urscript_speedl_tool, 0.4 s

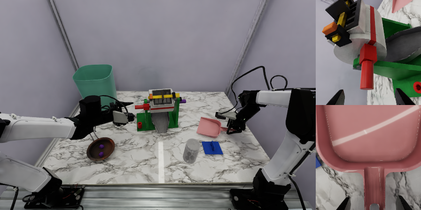R 407 586 500, -23 97 9, 44 3 90, 53. L -123 444 495, 78 21 59, 8 90 -42, 60. Camera 636, 1 64 77, 100 -1 0

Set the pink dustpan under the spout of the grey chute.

speedl(in_tool([-0.001, 0.000, 0.002, 0.00, 0.00, 0.00]), a=5) # right
rq_move(164) # right
speedl(in_tool([0.000, 0.000, 0.000, 0.00, 0.00, 0.00]), a=5) # left
rq_move(93) # left
